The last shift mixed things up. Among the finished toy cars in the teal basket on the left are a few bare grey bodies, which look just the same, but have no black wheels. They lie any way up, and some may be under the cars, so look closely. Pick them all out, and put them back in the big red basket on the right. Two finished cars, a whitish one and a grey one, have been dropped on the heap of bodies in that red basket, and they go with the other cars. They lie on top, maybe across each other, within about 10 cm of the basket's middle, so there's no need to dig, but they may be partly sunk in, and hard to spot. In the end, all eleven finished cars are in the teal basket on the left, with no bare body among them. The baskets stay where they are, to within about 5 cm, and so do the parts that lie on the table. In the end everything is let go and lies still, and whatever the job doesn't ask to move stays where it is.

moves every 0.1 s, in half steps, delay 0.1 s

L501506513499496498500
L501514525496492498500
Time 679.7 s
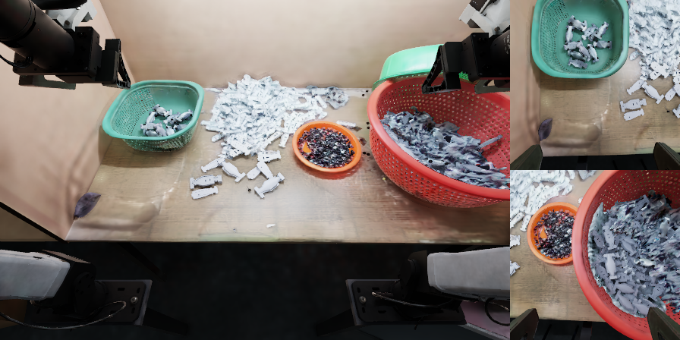C553 R584562341498588547600501504092 L435561342502587549600498499092

L504534561492480495460
L504550589492470491460
L499574615488458488462
L490586624489450486480
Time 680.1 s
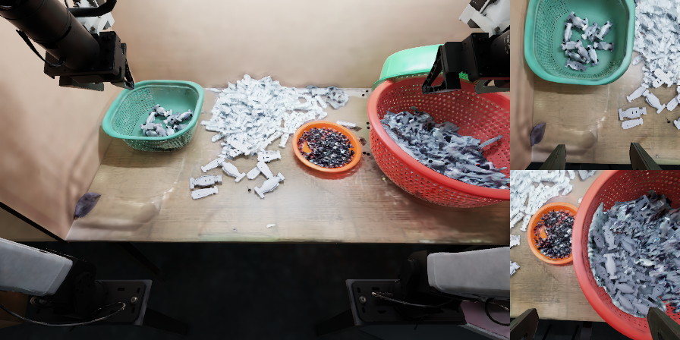C553 R584562341498588547600501504092 L437571354499591542599496510043

L484600626488444484490
L479604624491442485500
L474610613492442486500
L472614605492446486500
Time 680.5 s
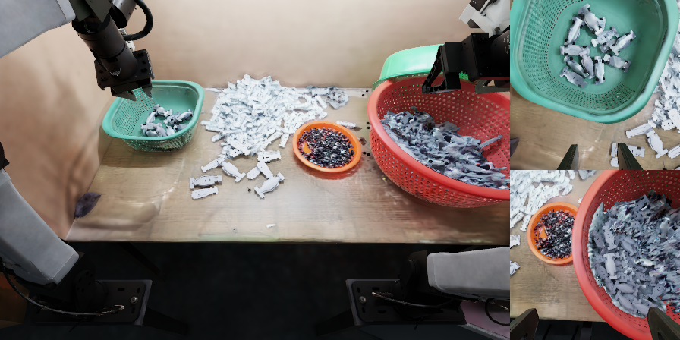C553 R584562341498588547600501504092 L435590372495594532594494533033

L468612584492454491500
L469608570491462493500
L473590549492472495500
L476576538495482499500
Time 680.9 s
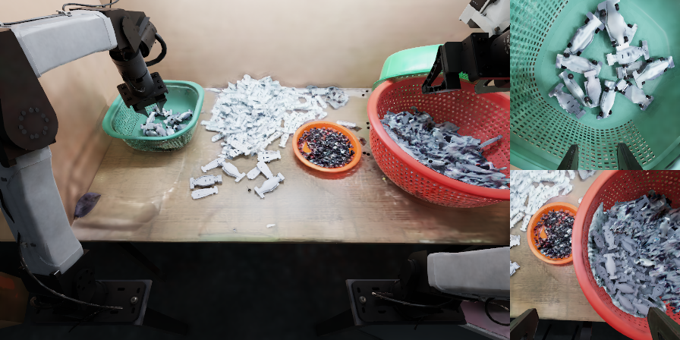C553 R584562341498588547600501504092 L431615384491598520584496555033

L481548530497488499500
L486532523500492500500
L489512521502494499500
L491500520504494500500
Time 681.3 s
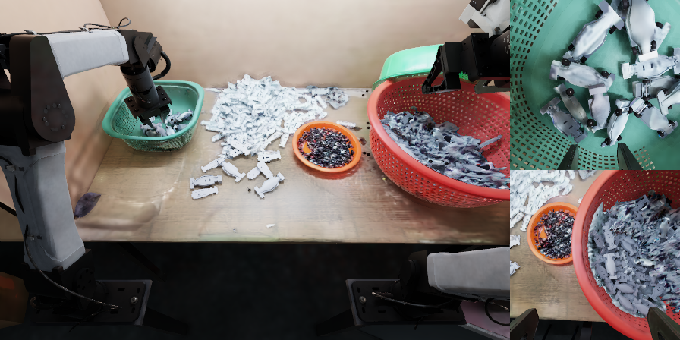C553 R584562341498588547600501504092 L429622385490598516582498558033

L491496520504496500500
L492494518504496500500
L492494518504496500500
L492494518504496500500
L492494518504496500500
L491494517
L491494517
L491494517
L491494517
L491494517
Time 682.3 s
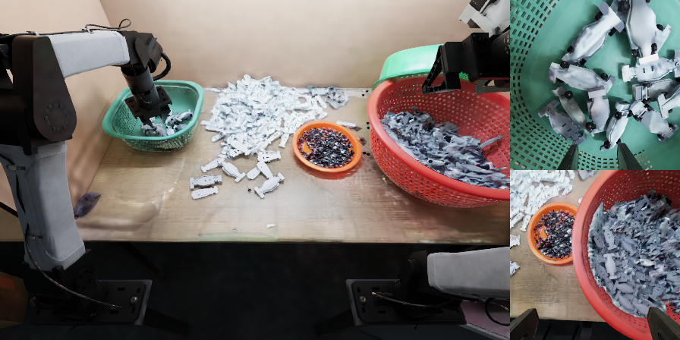C553 R584562341498588547600501504092 L429623386490598516581498558033

L493496511
L497498507
L499498503
L500498504
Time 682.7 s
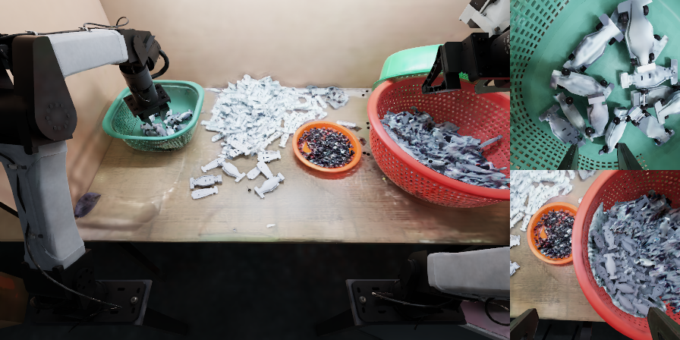C553 R584562341498588547600501504092 L428622387490598517580497559033

L500498504
hold
hold
hold
hold
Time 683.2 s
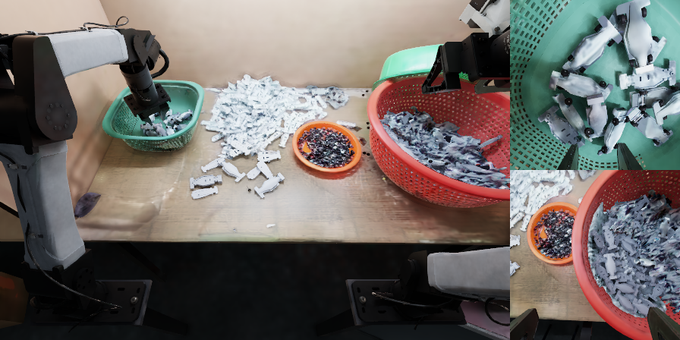C553 R584562341498588547600501504092 L428622387490598518580497560033

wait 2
L497508502
L493518504500498500500
L487536510497494499500
L484552512496492500500
L487560510496494500500
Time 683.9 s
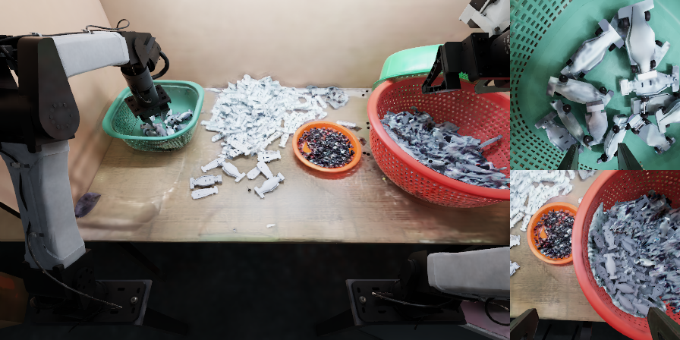C553 R584562341498588547600501504092 L427627389490598516579498561033

L494554510496496500500
L499538505
L496542498494500501500
L498528497
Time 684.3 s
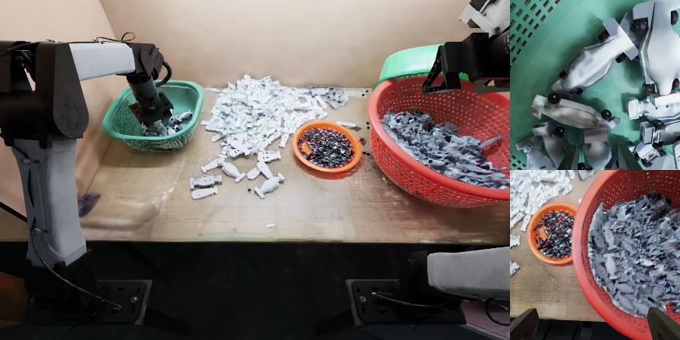C553 R584562341498588547600501504092 L426632390490598515578498562033

L496510498
L496504498
L496504498
L498504497
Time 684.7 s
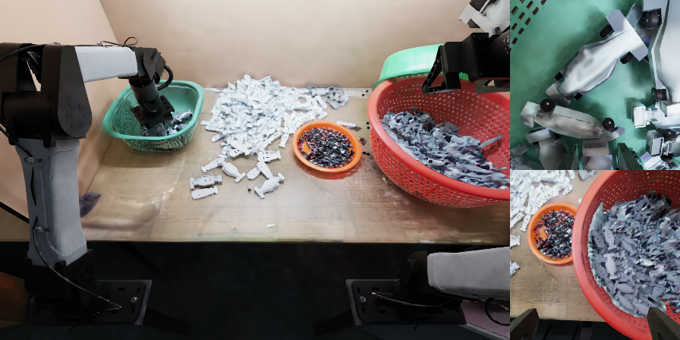C553 R584562341498588547600501504092 L426634391490598514578499562033

L496504498
L497504495500500500494
L497504495500500500494
L497504495
L498504492
L498504492
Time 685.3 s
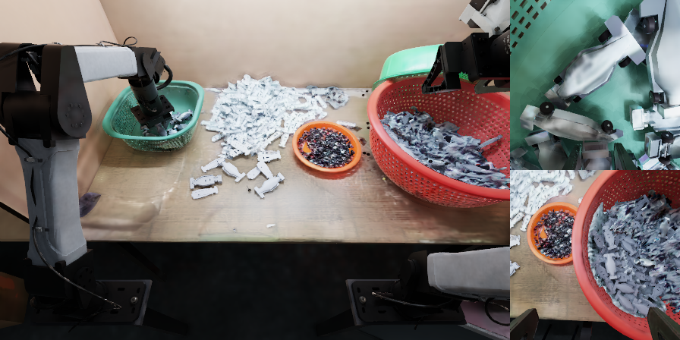C553 R584562341498588547600501504092 L426634391490598515578498563028

L498504492
L499504491
L499504491
L499506491498500501494
L499506491498500501494
L499506491498500501488
L499506491496500500488
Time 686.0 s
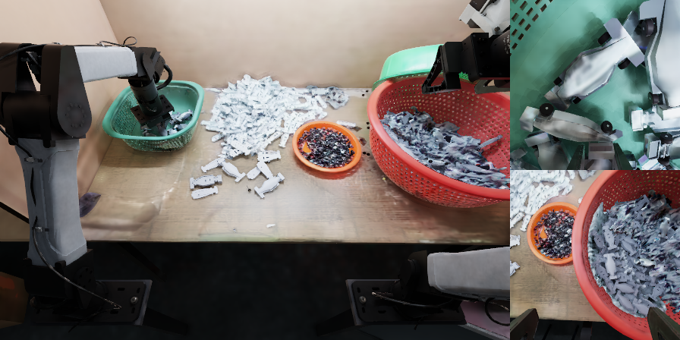C553 R584562341498588547600501504092 L426634391490598515578498563022

L499488494500500500488
L499470498504500500494
L500462500507500500494
L500456500509500499494
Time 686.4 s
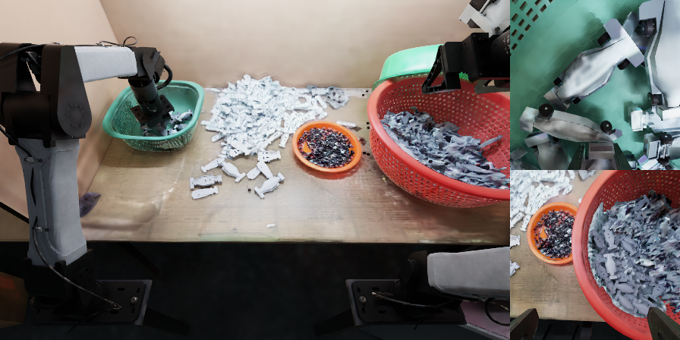C553 R584562341498588547600501504092 L426634391490598515578498563022

L501448502512500500504
L499442503513500499500
L500432504515500498500
L501428506516500500500
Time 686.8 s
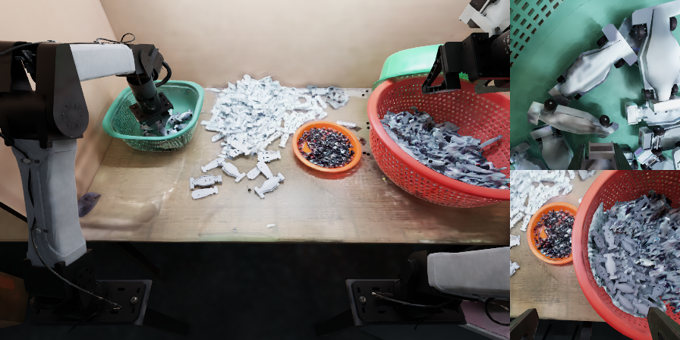C553 R584562341498588547600501504092 L426631392490598518578496562022

L500420507518500499500
L500412507521500499500
L501450502512500500500
L500492496500500500500
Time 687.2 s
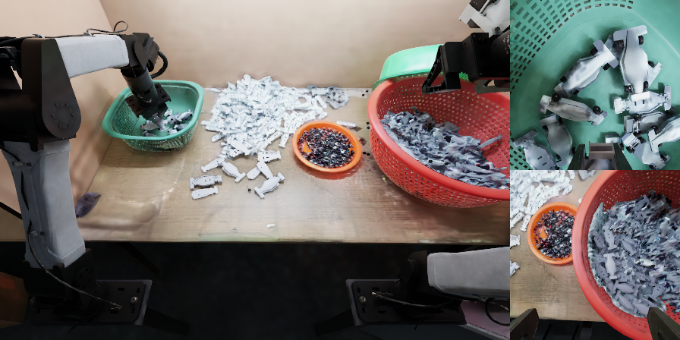C553 R584562341498588547600501504092 L426623393491597524578492562022

L499508494
L499508494
L499506494
L499508494
L499508494
L499506494
L499508494
L499508494
L499506494
L499506494
L500506496
L499508494
L499506494
L499506494
L500506496
L499506494
L499506494
L499506494
L500506496
L500506496
L500506496
L500506496
L500506496
L500506496
L500506496
R489502504501492502494 L501498497500500500500
R480506510502484503494 L501490497503500501500
R450512521503462510500 L508462498505502497500
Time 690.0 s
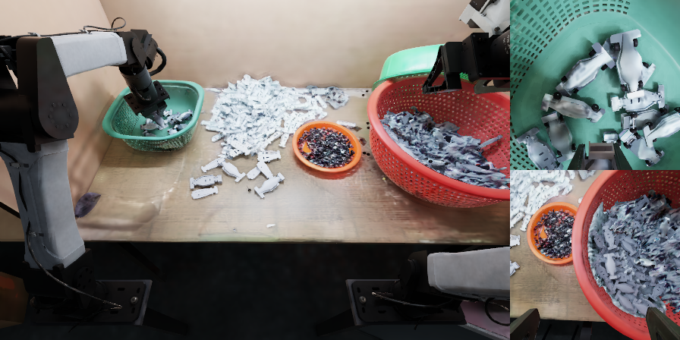C553 R584562341497588547600501505087 L426623393491597524578492562022

R421518531506442515500 L514436496508506493500
R388522534512418523500 L539400491507514484500
R367520530516404527500 L562364495511520472500
R354514521524396532500 L604344499519528458500
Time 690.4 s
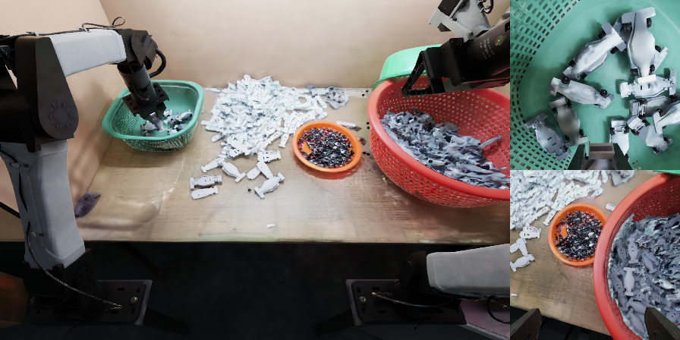C553 R571566346475585546593508536087 L428619388496599517579493561022

R349506513529394536500 L638348493522536447500
R356496500533396541500 L677370481523544437500
R360490492537400543500 L707386472526550431500
R368480481544404546500 L712392458525552429500
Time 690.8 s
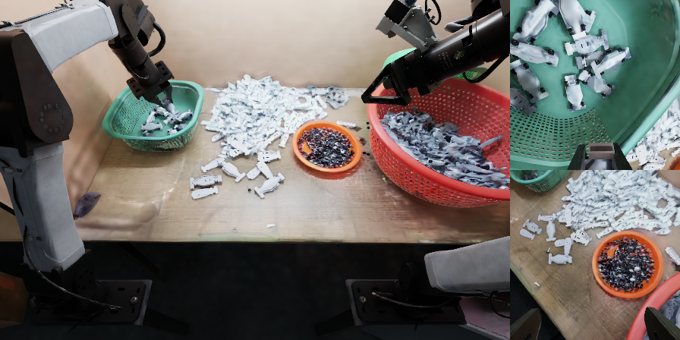C553 R551568348441573535563514577087 L448604388523594524582468547022

R370474473546406550500 L705396434520552428500
R380478471542416552500 L693396410514554429500
R391484474538426552500 L685392397510556427500
R405506485521444543500 L669390381506558429500
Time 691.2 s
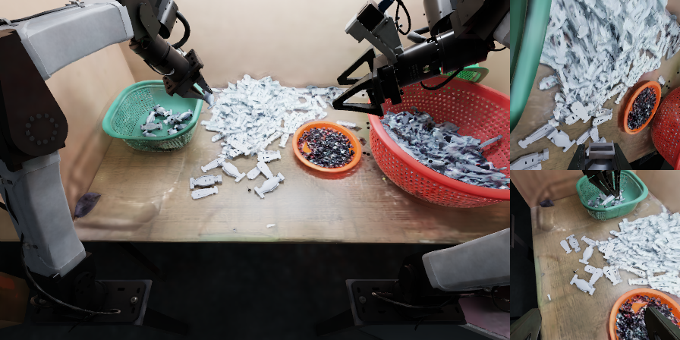C553 R534568347417552517523505597087 L478593380558578522575438523022

R414522493510460536500 L654392371503558431500
R428538501495476524500 L631414373494556439500
R440548501481486516500 L614432379487554447500
R456540501478494511500 L591460395482546457500
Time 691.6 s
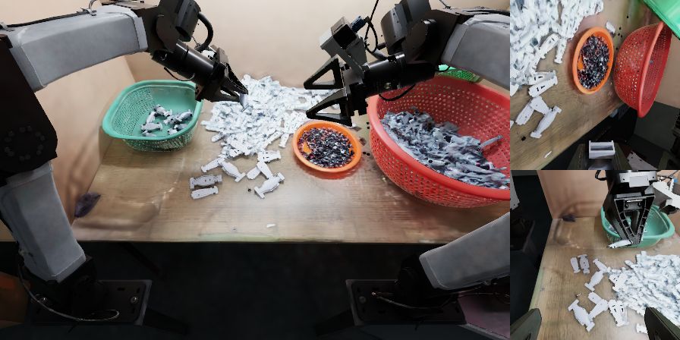C553 R522574349409542506507500600087 L499585365581559502558419507022

R467530496479496508500 L575480411479540464500
R479512492484498507500 L555494432479532473500
R486502492488498507500 L540502450482524481500
R490500492491496505500 L527500463487516487500
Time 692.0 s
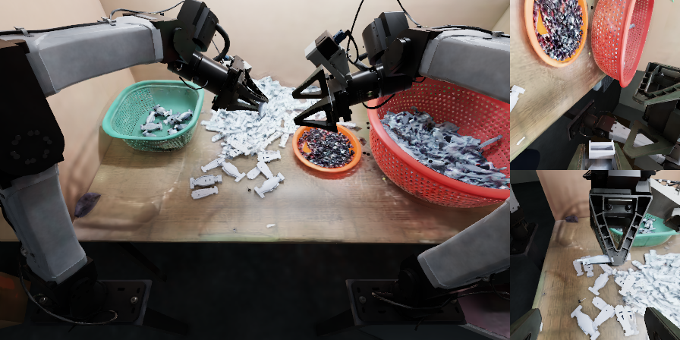C553 R519578349409541504507506600087 L506584356587548487549413506022

R490498492494496506500 L519494470494512490500
R490498492494496506500 L517490474497510490500
R490496492494496506500 L516490476498510492500
R490496492494496506500 L514490477498510492500
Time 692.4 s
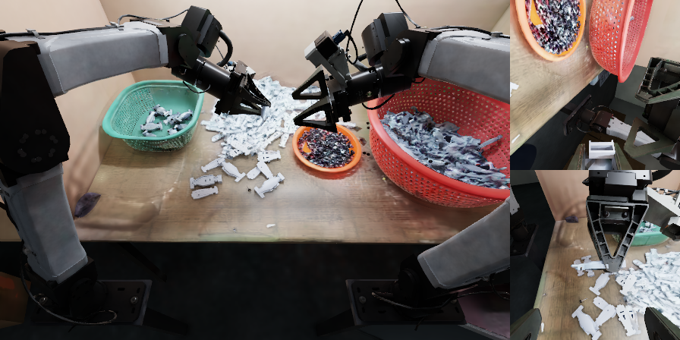C553 R519579349409541504508508599087 L507585355587546483547412507022

R490496492494496506500 L514490477499508494500
R490496492496496505500 L514490477499508494500
R490496492496496505500 L514490477499508494500
R490496492497494507500 L516490479499508494500
R490496492497496507500 L516490479499508494500
R490496492496496505500 L516490479499508494500
R490496492496496505500 L514490477499508494500
R490496492496494505500 L514490477499508494500
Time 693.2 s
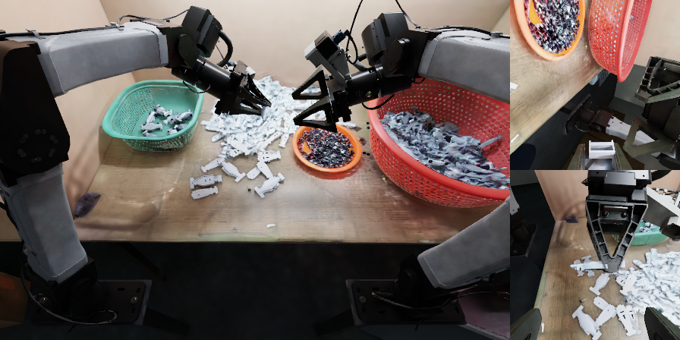C553 R519579349409541504508508599087 L508584355588545483547412507022

R490496492496494505500 L510492482499508494500
R490496492497496507500 L508492486500506496500
R490492494500496507500 L508492486500506496500
R490492492499496505500 L507492489500506496500
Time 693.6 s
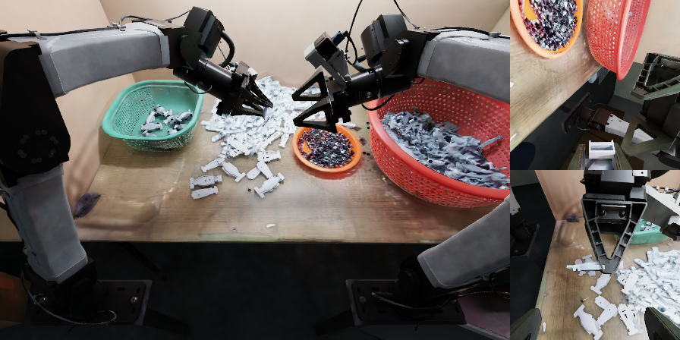C553 R519579349409541504508508599087 L508584354588545482546412507022

R491494489497494507500 L507492489500506496500
R489494490497494507500 L507492489500506496500
R489492490497494507500 L507492489500506496500
R489494490497496507500 L507492489500506496500
R489492490497496507500 L508494490502504496500
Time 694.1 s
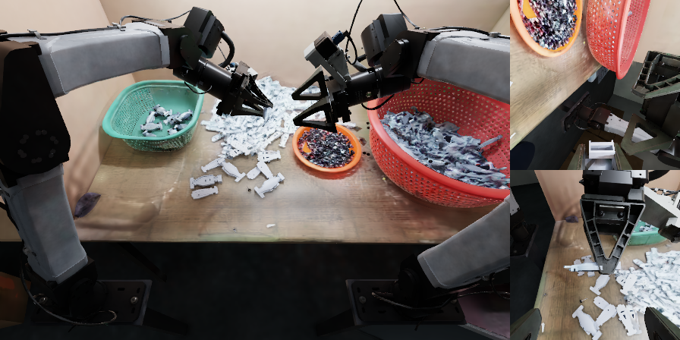C553 R519579349409541504508508599087 L509584353588544481546411508022

R491494489497494507500 L505494492
R491494489497494507500 L502496496
R491492489497494507500
R491492489497494507500
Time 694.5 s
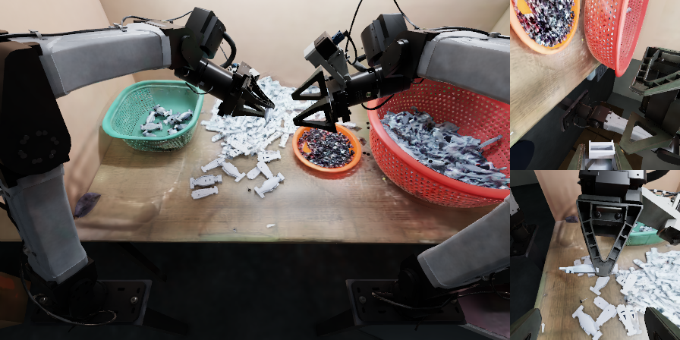C553 R519579349409541504508509599087 L509584353588543480545411507022

R482498490497496507500
R474502492497496507500
R459512490494496506500
R448516487490498503500
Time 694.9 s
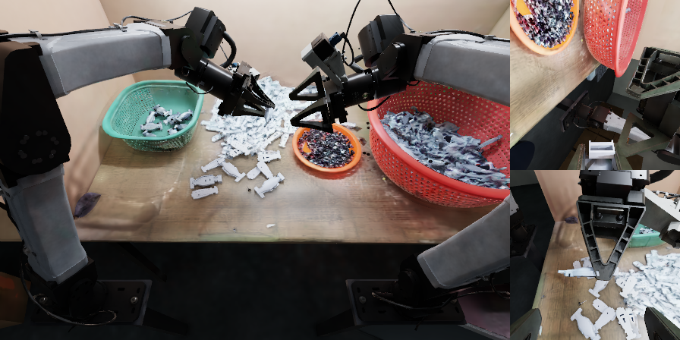C553 R516580350408540504507506600087 L509584353588543480545411507022

R448520487489500502500 L501498497
R451522487487502501500 L501496497
R463518489487502501500 L501494497
R472514491488502500500 L499494498
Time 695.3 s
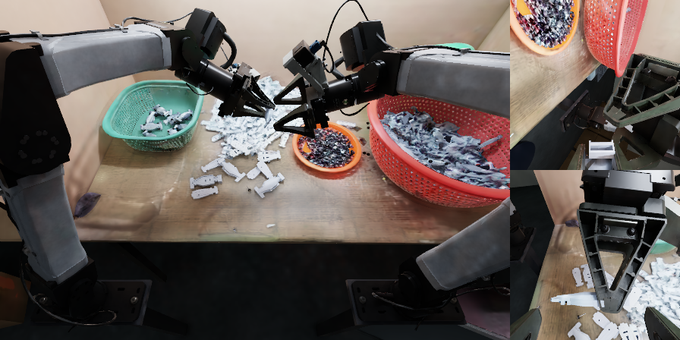C553 R508583349408539503506507600087 L509584353588543480545411507022

R483510494491502501494 L499494498
R487508494491500501494 L499494498
R491508493493500500488 L499494498
R491506493494498501488 L499494498
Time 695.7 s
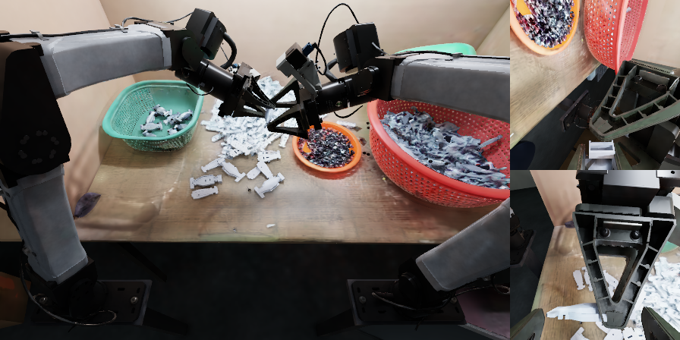C553 R507583349408539503508509599077 L509584353588543480545411506022

R491506493496498500488 L499494498
R493506492496498500488 L499494498
R493506492497498502488 L499494498
R494504494497498502488 L499494498
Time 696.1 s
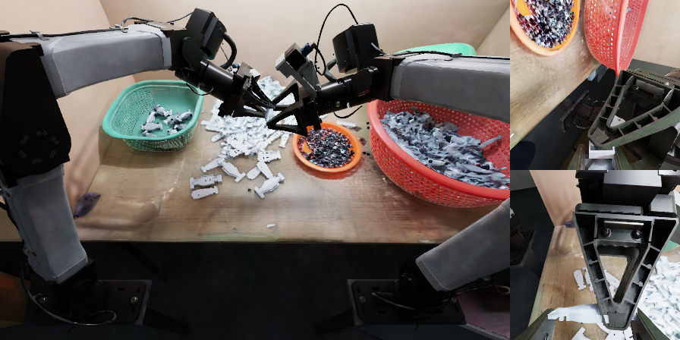C553 R507583349408539503508510599063 L509584353588543480545411506022

R494504494497498502488 L499494498
R494504494496498500494 L499492498
R494504494496498500494 L499494498
R494504494497498502494 L499492498
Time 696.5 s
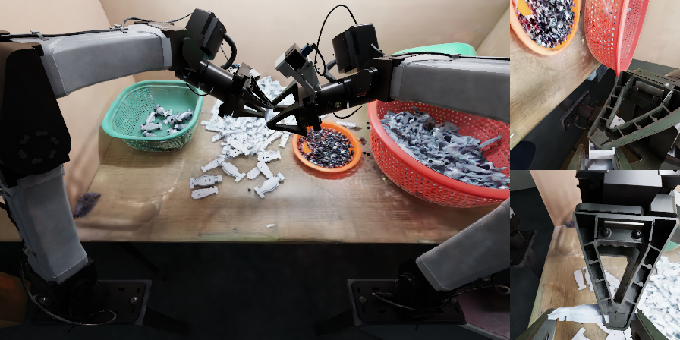C553 R507583349408539503508510599062 L509584353588543480545411506022

R494502494497498502504 L499492498
R494502494 L499492498
R494504494 L499492498
R494504494 L499494498
R494504494 L499492498
R494504494 L499492498
R494504494 L499492498
R494502494 L499492498
R494502494 L499492498
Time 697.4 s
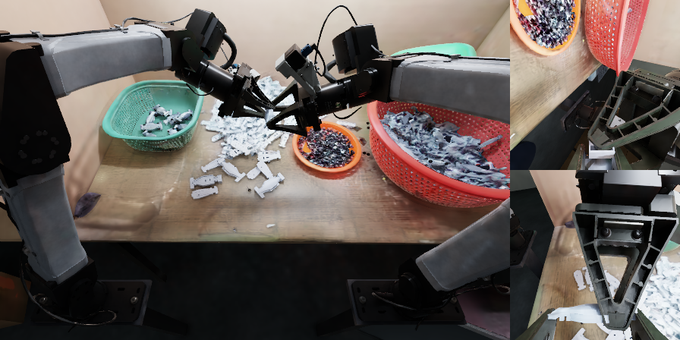C553 R507584349408539503508510599062 L509584353588544480546411506022

R495502496 L501492497
R495502496 L501492497
R495502496 L499492498
R495502496 L499492498
R495502496 L501492497
R495502496 L501492497
R495502496 L501492497
R495502496 L501492497
R495500496 L501492497
R498500497 L502492499
R498500497 L502492499
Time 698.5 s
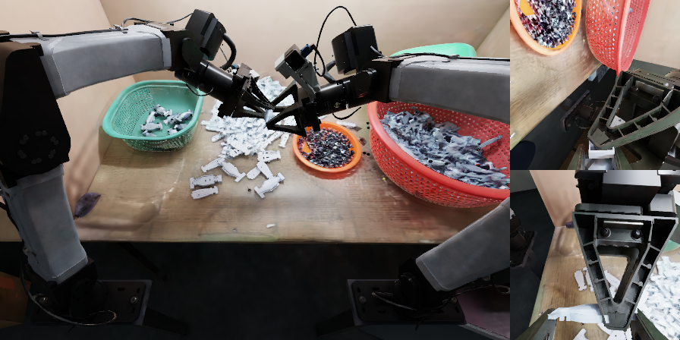C553 R506584349408539503508511599062 L509585353588544480546411507022

R498500497 L502492499
R498500497 L502490499
R498500497 L502492499
R498500497 L502490499
R498500497 L502490499
R502498496 L498488501501502497519
R506498499 L494486501501502497519
R525492504501502497500 L479484512503500501511
R548484514502506496500 L466482525507496503500
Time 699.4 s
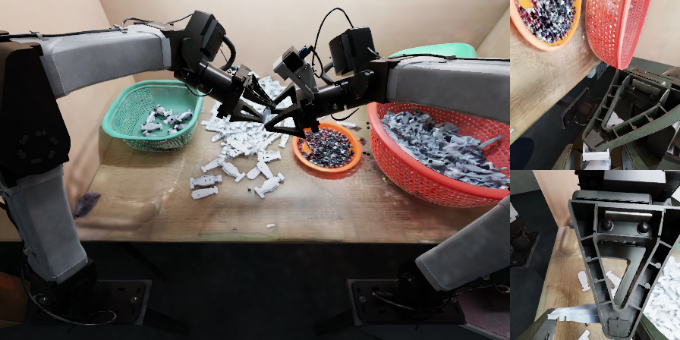C553 R506585347408539500506515599062 L509585351587543477546412509039

R576476541509516492500 L448490557513486513536
R600466571516528488500 L428506587514474524536
R620470596518540480500 L410540619518460545517
R632486608515550470500 L399574639516450562500
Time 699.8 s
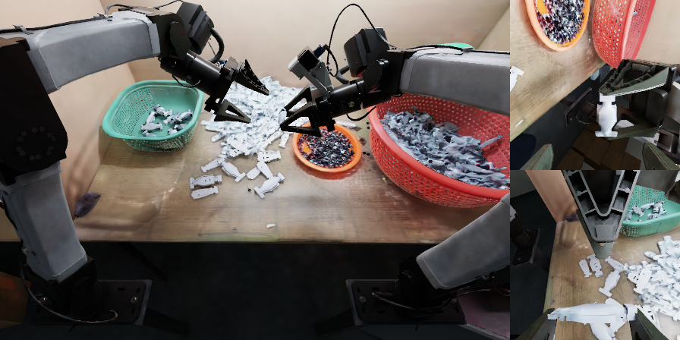C553 R518585351411544506518522596062 L500582357585551485552415511075

R650500611510558462500 L384598648514442575500
R667506608502564457500 L367614649509436581500
R684506598499568456500 L344612644505430586500
R694504587497570455500 L325600639505426586500
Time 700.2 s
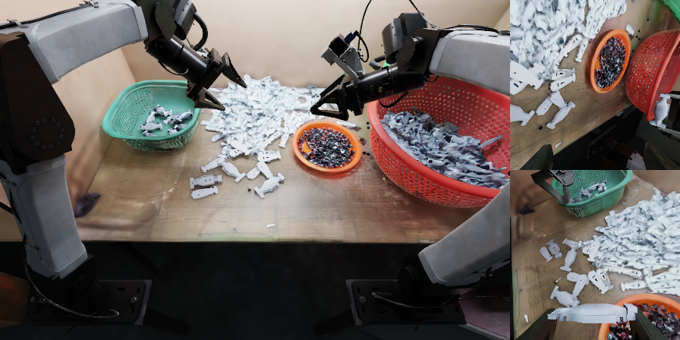C553 R537587364422557526544520587062 L486590373568573507571432519075

R702502566492570456500 L308584631507424586500
R708500553490570455500 L294572620510424587500
R713496534488570456500 L298566602507428582500
R714494519488570456500 L303566587505432579500
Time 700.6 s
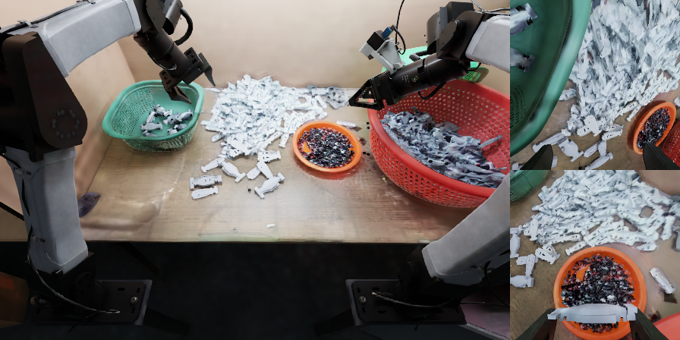C553 R564590373447573543574516565062 L463599390532591527581459541075

R718490498485570455500 L333582571498444564500
R722488482483570456500 L361598560494454552500
R724482462482570457500 L396606544489466537500
R722480447479570457500 L422608533489476528500
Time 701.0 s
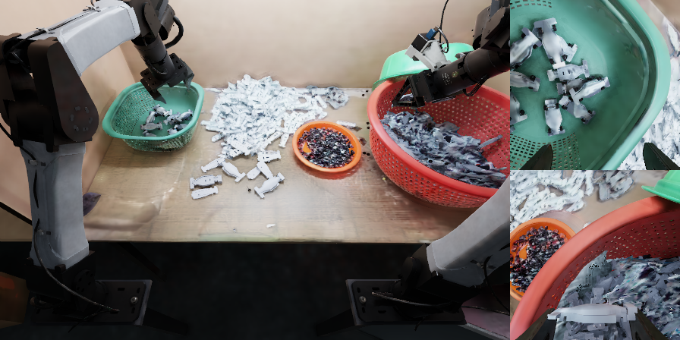C553 R598592372480586546595506531062 L442611399498596529578483561075

R712476430477568458500 L440584529492482518500
R703474419475566459500 L451566522493484516500
R681488420475558466500 L456548519497486514500
R661502427475552470500 L459538517498486513500
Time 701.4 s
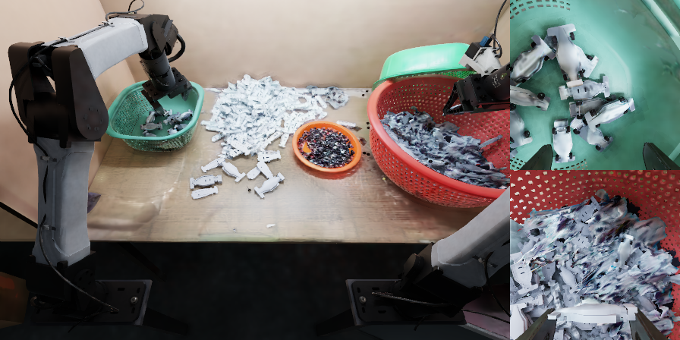C553 R626592362506593536600494499062 L439619401494597525577488563075

R628534449477538481500 L461530516500488512500
R604554468478526487500 L463530515500488512500
R582560481482518492500 L462530514498488513500
R572554492487512494500 L461530512498488513500
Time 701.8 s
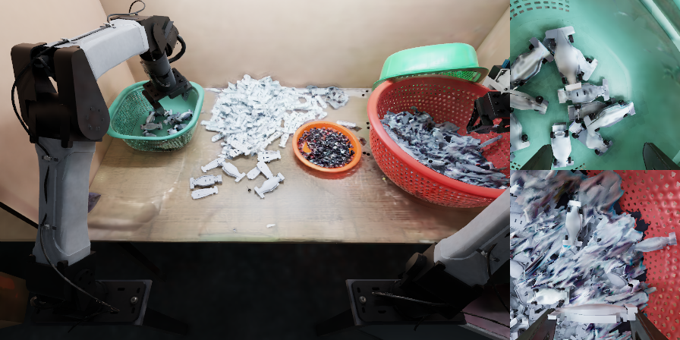C553 R638605358510597521599492486062 L439619401494596526576487563075

R563528493493510492500 L462530511498488513500
R556508492497508490500 L462530511498488513500
R550486491501508486500 L462530511497488511500
R547474493502506485500 L462530511497488511500
